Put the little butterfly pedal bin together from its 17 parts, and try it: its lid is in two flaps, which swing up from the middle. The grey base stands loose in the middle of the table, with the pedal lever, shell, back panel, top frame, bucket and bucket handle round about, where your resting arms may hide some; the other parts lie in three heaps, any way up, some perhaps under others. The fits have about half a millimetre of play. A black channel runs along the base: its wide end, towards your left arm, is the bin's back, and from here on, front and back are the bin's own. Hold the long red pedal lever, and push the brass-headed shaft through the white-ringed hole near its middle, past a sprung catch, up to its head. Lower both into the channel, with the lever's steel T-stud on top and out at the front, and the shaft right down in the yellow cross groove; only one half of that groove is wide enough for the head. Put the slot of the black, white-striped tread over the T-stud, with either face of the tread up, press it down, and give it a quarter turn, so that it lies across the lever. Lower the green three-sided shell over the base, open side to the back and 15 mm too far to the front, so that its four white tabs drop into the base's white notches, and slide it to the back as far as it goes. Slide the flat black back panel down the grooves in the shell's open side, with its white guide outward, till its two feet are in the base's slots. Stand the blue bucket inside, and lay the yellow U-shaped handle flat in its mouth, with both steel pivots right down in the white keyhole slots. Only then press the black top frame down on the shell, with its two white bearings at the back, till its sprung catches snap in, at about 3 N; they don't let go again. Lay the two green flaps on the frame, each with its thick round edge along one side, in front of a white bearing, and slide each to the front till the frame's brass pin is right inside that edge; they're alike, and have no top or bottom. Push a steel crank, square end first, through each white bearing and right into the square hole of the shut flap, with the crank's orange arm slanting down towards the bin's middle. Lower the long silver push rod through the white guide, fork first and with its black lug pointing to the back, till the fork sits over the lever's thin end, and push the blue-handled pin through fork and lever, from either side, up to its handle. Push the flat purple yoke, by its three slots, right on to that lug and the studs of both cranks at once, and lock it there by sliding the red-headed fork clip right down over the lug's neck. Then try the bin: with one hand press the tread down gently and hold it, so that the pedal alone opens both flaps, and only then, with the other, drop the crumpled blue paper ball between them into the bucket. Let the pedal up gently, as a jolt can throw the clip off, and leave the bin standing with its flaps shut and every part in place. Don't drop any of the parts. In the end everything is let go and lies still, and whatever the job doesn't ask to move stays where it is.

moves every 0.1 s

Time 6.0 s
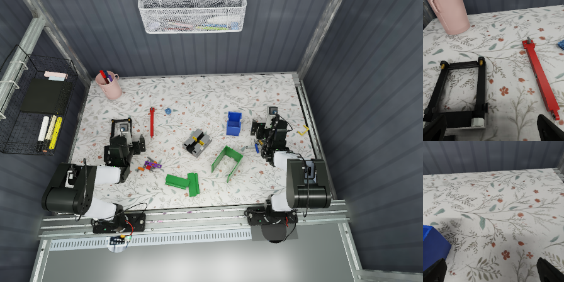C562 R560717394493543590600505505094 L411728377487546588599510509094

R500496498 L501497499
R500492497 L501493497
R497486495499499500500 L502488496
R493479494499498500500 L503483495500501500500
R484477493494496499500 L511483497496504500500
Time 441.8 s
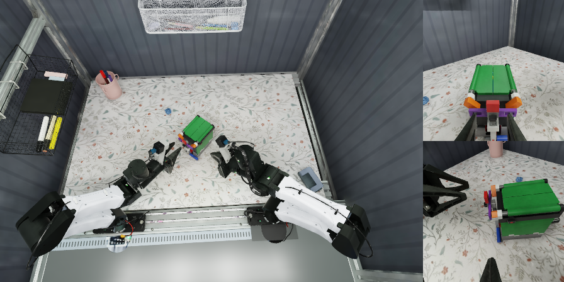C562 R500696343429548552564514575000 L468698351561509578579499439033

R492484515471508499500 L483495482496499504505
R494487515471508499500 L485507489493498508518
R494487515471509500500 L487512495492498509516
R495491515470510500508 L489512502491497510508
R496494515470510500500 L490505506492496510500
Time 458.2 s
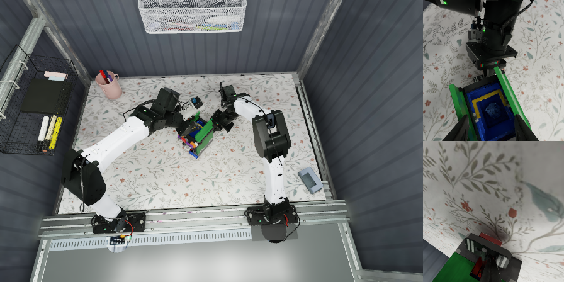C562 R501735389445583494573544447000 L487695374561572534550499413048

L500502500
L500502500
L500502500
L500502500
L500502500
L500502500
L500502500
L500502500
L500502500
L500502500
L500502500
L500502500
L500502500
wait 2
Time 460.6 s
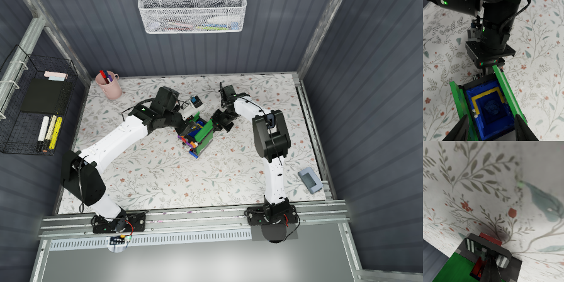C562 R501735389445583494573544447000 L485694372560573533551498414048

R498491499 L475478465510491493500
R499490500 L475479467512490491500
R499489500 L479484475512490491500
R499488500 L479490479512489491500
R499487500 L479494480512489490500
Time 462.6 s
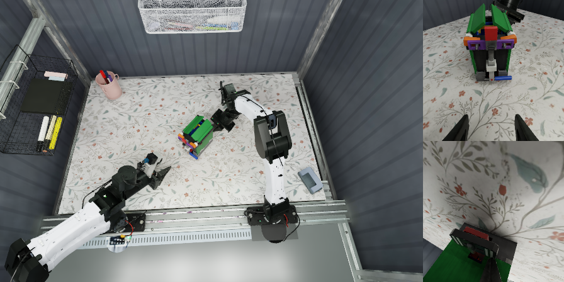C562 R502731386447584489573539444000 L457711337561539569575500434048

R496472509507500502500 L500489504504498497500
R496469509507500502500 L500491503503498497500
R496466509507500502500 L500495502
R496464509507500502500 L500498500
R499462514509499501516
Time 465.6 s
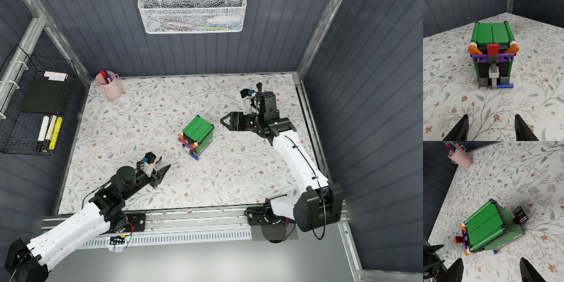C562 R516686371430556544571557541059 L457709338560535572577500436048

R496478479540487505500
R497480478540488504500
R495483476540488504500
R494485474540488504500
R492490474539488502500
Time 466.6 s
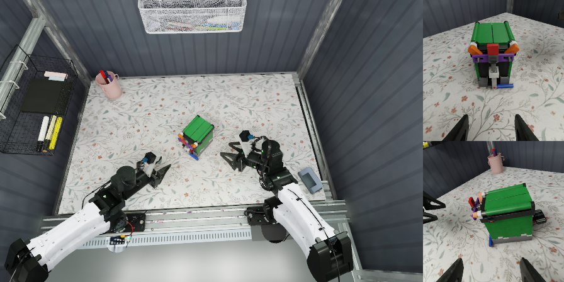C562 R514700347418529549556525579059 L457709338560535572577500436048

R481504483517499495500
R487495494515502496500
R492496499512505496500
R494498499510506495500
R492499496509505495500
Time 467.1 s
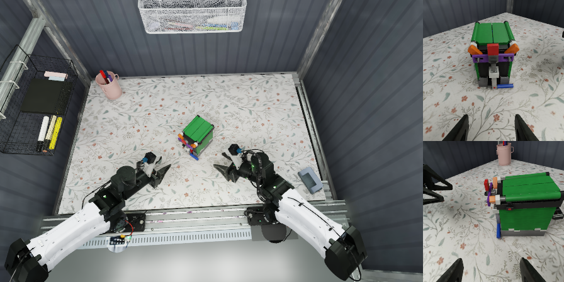C562 R507706339419533548554513583059 L457709338560535572577500436048

R494500497508505496500
R498497502507505498500
R500495503507505499500
R499493502507504500500
R497493499507502500500
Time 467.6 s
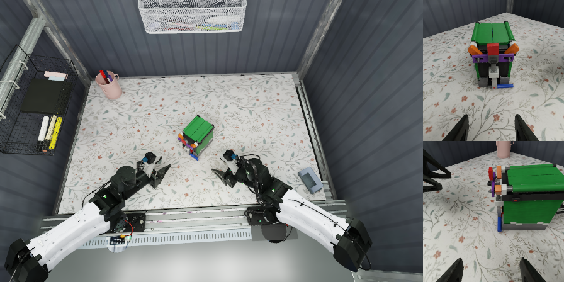C562 R506709336422538550557507582059 L457709338560535572577500436048

R497493499507502500500
R497493499507502500500
R497493499507502500500
R497491501506502502500
R498489503506502503500
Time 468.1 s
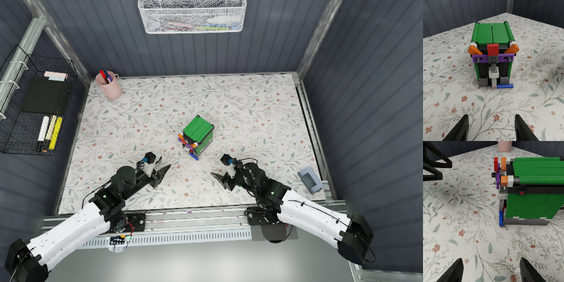C562 R506712334425541551557502582059 L457709338560535572577500436048

R498487504506502504500
R497486504506501504500
R497486503505500505500
R497485503505500505500
R497486503505500505500
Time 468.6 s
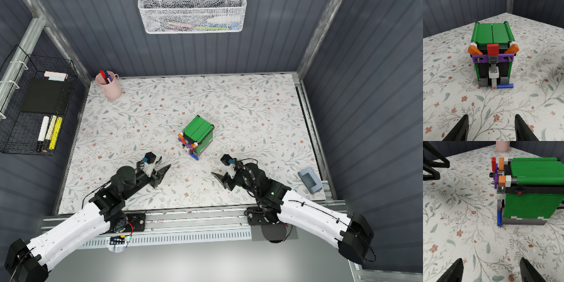C562 R506711335425540553558501581059 L457709338560535572577500436048

R497487503504500504500
R497491502503500503500
R498494501502500502500
R498496501
hold
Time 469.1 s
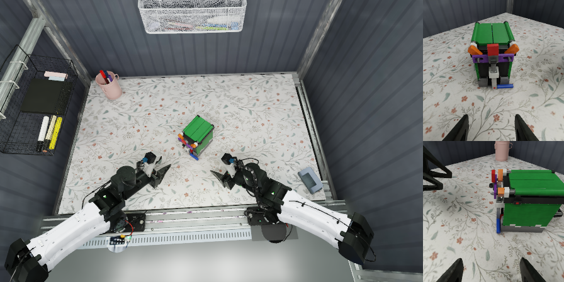C562 R505708335424536554558500581059 L457709338560535572577500436048

hold
hold
hold
hold
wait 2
R499504501501500498495
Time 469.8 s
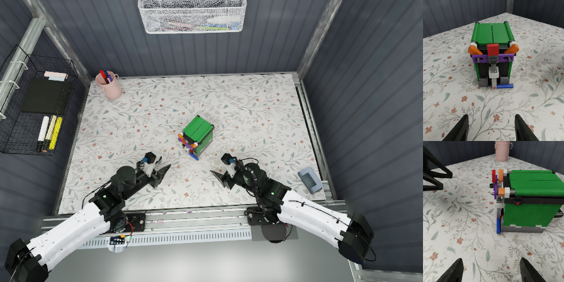C562 R505708335424536554558500581059 L457709338560535572577500436048

R498507503502500496495
R497514506503500491495
R496518509505500488495
R495523511507499484495
R494524514510499482495
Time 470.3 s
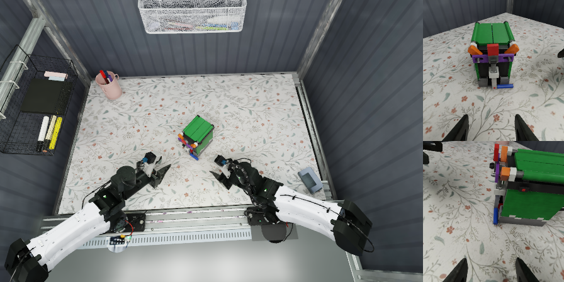C562 R504718337430547554556489582050 L457709338560535572577500436048

R491522517511499483495
R487519519511498485495
R481514525510499490495
R475506529510499496495
R476494526509500501495
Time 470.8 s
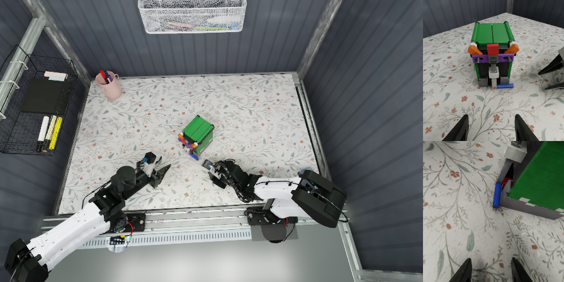C562 R501733341442561554548472583042 L457709338560535572577500436048

R476490524508500505495
R478490522507501506495
R480497520505501505495
R484499517504501504495
R488494514504501505495
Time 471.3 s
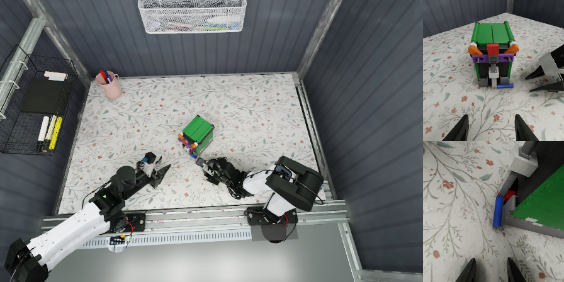C562 R494736347441558556547469582032 L457709338560535572577500436048

R490493513503501505495
R491495512503501504495
R492499511502501503495
R493502509501501502495
R493502509501501502495
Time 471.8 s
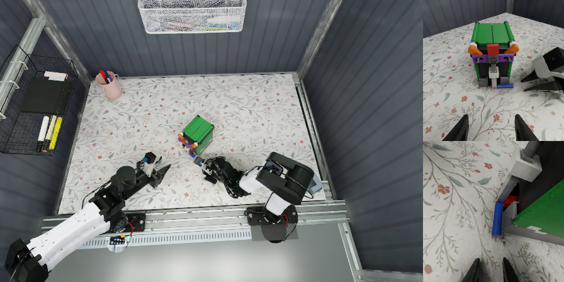C562 R492737348440556557548468582024 L457709338560535572577500436048

R493501510501501503495
R494498509502501503495
R497498507501501502495
R499498505500501501495
R499498505500501501495
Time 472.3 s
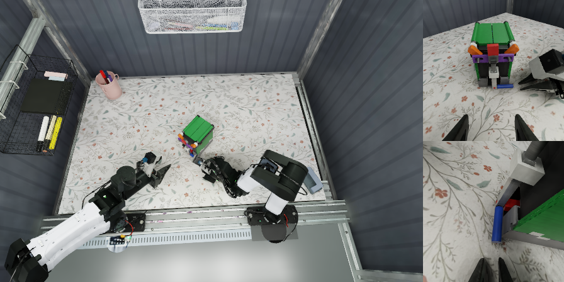C562 R490738350439555558549468581015 L457709338560535572577500436048

R499498505500501501495
R499498505500501501495
R499498504500500501495
R499499502500500501495
R499500500500500500495
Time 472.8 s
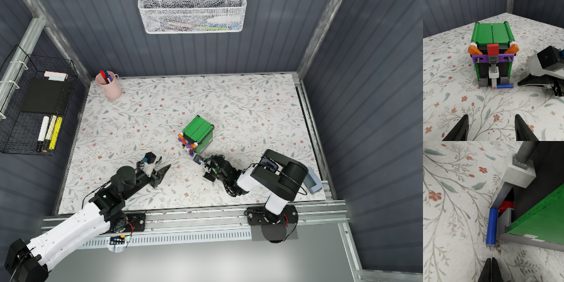C562 R490738351440554559550468580001 L457709338560535572577500436048

hold
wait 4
R498500499500499501500
R495500499
R493499500
R491498500501499502500
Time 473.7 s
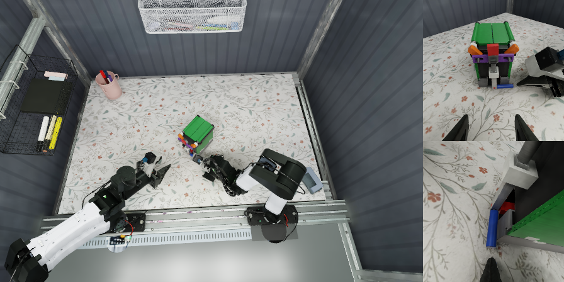C562 R489738352440554559550468581000 L457709338560535572577500436048

R492497501
R493499501
R494498501
R493498502
R495498501
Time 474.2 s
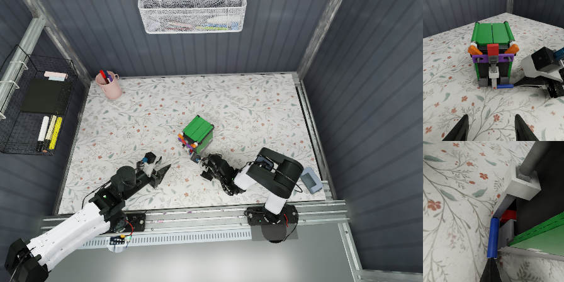C562 R487737353439553559550468581000 L457709338560535572577500436048

R497499499
R498499498
R498499498
R498499499
R499499499
R499499499
hold
R499500500
R498500501
R498500502
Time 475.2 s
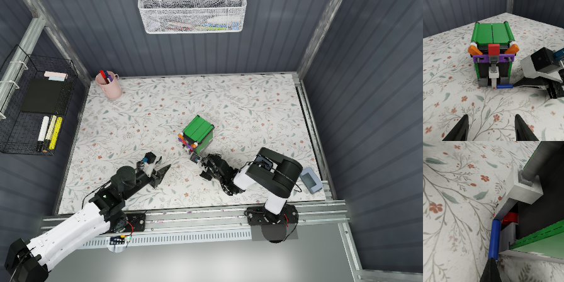C562 R486737352438552559550468581000 L457709338560535572577500436048

R498500502
R498500502
R499501501
R500502500
R501503500
R501502500
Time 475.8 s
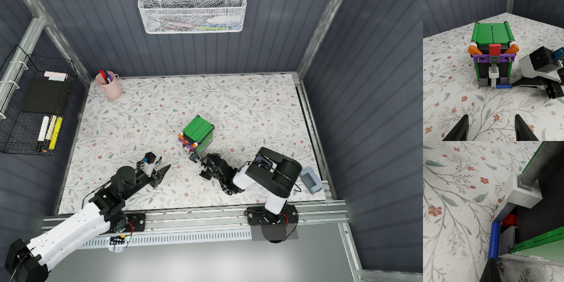C562 R486737353438552559550468581000 L457709338560535572577500436048

R501502500
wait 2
R502502501
R503502501
R504503501
R504502500
R503502499
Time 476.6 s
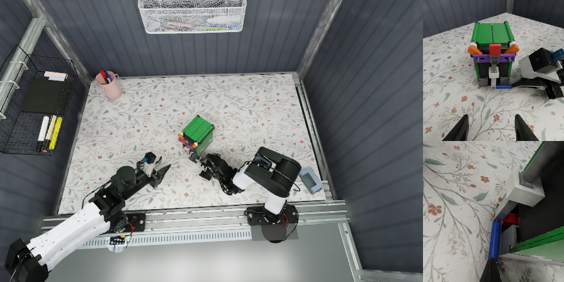C562 R486737353438552559550468581000 L457709338560535572577500436048

R502502500
R501502500
R501502501
R500502502
R500502502
R500501502
R500501502
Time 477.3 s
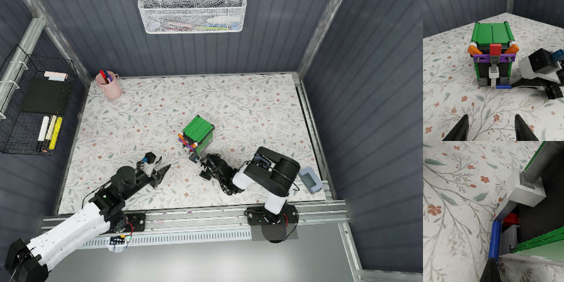C562 R486738353438552559550468581000 L457709338560535572577500436048

R500501502
R500501502
R500501502
R500501502
R501502501
R501502501
hold
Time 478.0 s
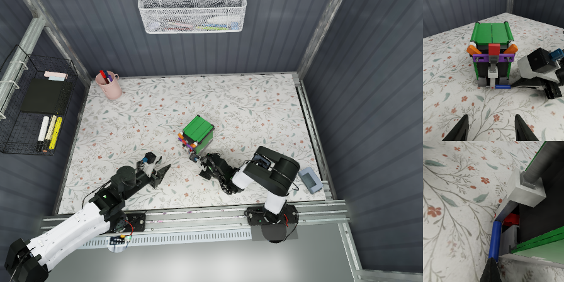C562 R485738353437552558550469581000 L457709338560535572577500436048

hold
R502501500
R502501500
R502501500
hold
R501501500
R501500500
hold
R500499500
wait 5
R500498500
R500498500
R500497501
R500497501
R500497500
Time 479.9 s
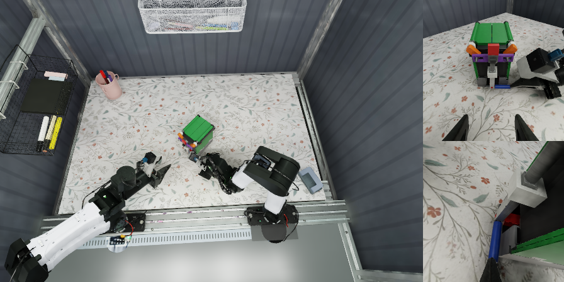C562 R485738353437552558549469581000 L457709338560535572577500436048

R500497500
R500497500
R500497500
R500497500
R500497500
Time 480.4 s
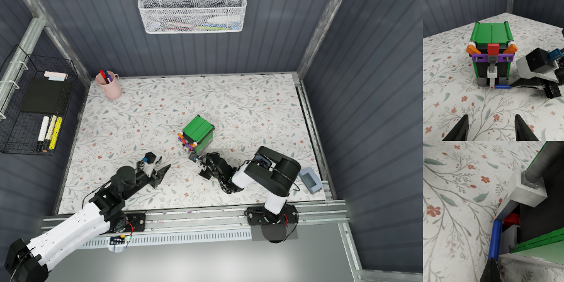C562 R485738353438553558549469581000 L457709338560535572577500436048

R499497500
R499496500
R498495501
R498495501
R498496501
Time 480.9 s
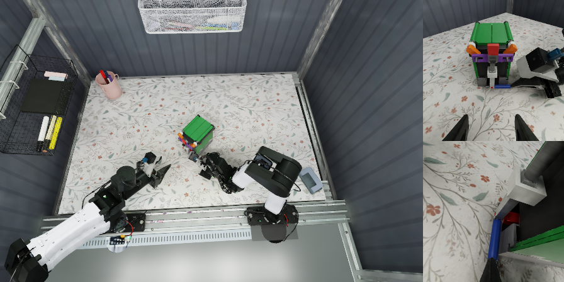C562 R485738353438554558549469581000 L457709338560535572577500436048

R498497500
R498497500
R498497500
R499497501
R499497501
R499498501
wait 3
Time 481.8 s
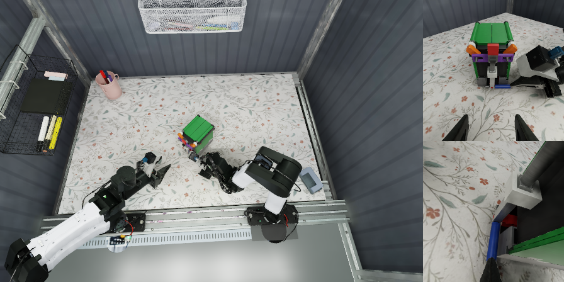C562 R485737354438552558549469581000 L457709338560535572577500436048

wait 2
R502499496
R505497493
R510492488
R516491483
R521488479495500500500
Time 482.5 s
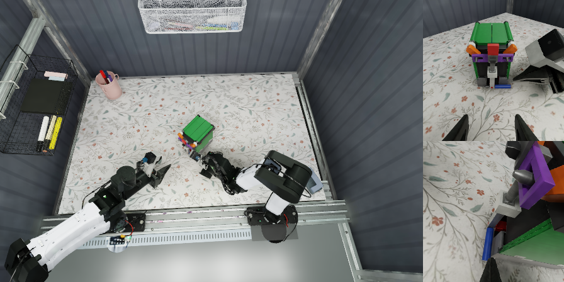C562 R486729353436547560551468580000 L457709338560535572577500436048

R524485479493501502500
R527481475491501506508
R528482472488501507508
R529488468486500508526
R529493467484499508522
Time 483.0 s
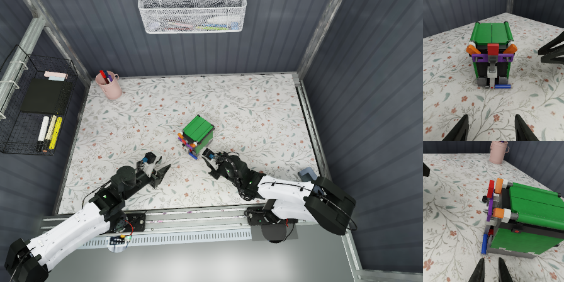C562 R494709346429534561558480579021 L457709338560535572577500436048

R529505467484498506533
R528513468483498504523
R521522474484497500523
R514527480486497497512
R510529485487498496506
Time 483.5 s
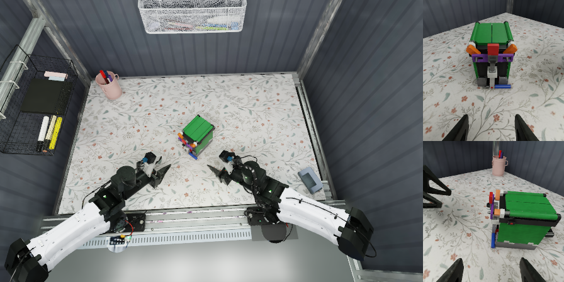C562 R503702338424528558559494580059 L457709338560535572577500436048

R508529486488498495500
R508523487490498497500
R506519489492498497500
R504520491493498496500
R502522493494498496500
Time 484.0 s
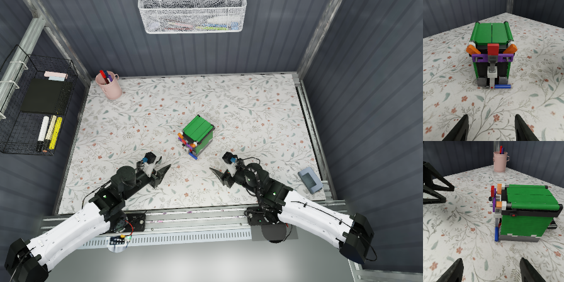C562 R505703336423530557559499581059 L457709338560535572577500436048

R502523494494498495500
R501521495495498495500
R501518495495498496500
R501515496496498497500
R501511497497499497500
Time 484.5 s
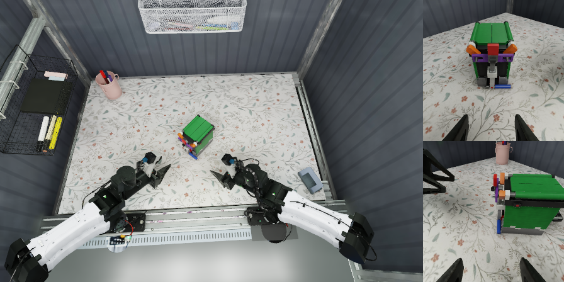C562 R505707335423534554558500582059 L457709338560535572577500436048

R500505499
hold
hold
R500498501
R500497501
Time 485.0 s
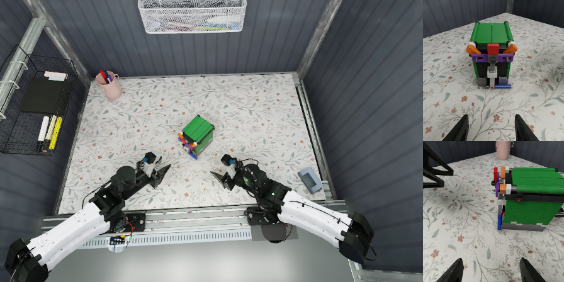C562 R505709335424537554558500582059 L457709338560535572577500436048

R500497500
R500497500
R500497501
R500498501
R500498501
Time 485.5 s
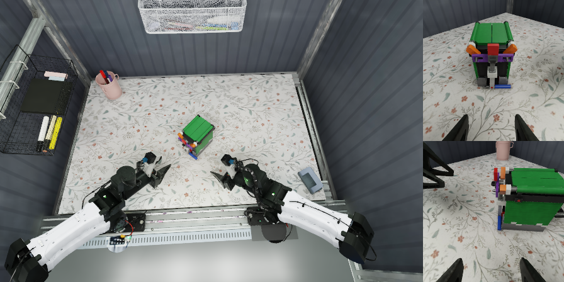C562 R505709335424536554558500582059 L457709338560535572577500436048

R500498501
R500498501
hold
hold
hold
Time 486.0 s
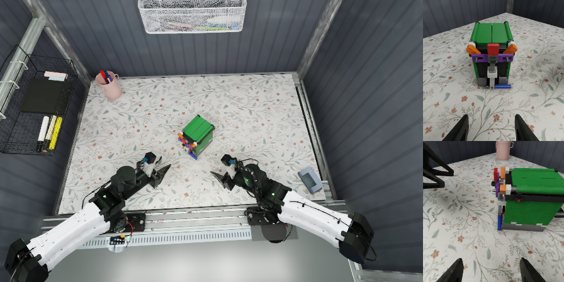C562 R505709335424536554558500582059 L457709338560535572577500436048

hold
hold
hold
hold
hold
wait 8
done
